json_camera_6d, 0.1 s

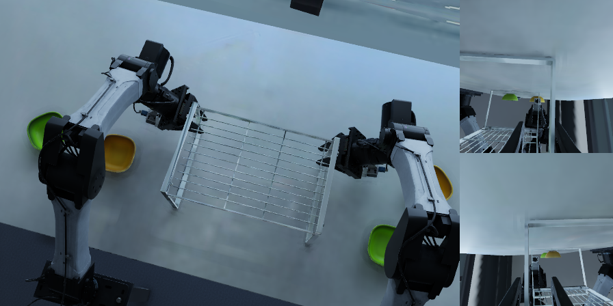R 218 6 1045, -73 7 68, -23 91 -34, 32. L -70 -69 1060, 72 42 55, 25 -90 36, 32. Camera 1057, 0 -32 -95
{"right": {"position": [0.218, 0.006, 1.045], "rotation": [0.648, 0.404, 0.646, -0.231, 0.912, -0.339], "gripper": 0.032}, "left": {"position": [-0.070, -0.069, 1.060], "rotation": [-0.649, 0.119, 0.751, 0.253, -0.898, 0.361], "gripper": 0.032}}

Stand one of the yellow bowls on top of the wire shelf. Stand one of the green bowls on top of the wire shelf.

{"right": {"position": [0.229, -0.003, 1.027], "rotation": [0.615, 0.387, 0.687, -0.237, 0.922, -0.307], "gripper": 0.033}, "left": {"position": [-0.079, -0.081, 1.060], "rotation": [-0.624, 0.086, 0.776, 0.263, -0.913, 0.312], "gripper": 0.033}}
